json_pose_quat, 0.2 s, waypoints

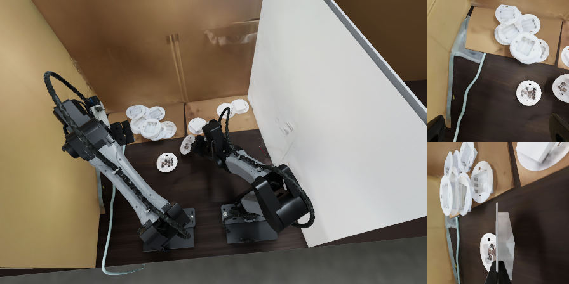R 260 38 101, 51 60 -62, -13 -67 -74, 2. L 201 264 313, 55 15 -82, 25 -97 0, 93. Camera -182 -25 923, 48 -2 -88, -9 -100 -3
{"right": {"position": [0.260, 0.038, 0.101], "rotation": [0.375, -0.887, 0.162, -0.216], "gripper": 0.002}, "left": {"position": [0.201, 0.264, 0.313], "rotation": [0.039, -0.946, -0.121, -0.298], "gripper": 0.093}}

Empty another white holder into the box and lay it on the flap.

{"right": {"position": [0.258, 0.063, 0.117], "rotation": [0.372, -0.898, 0.024, -0.234], "gripper": 0.000}, "left": {"position": [0.202, 0.264, 0.313]}}
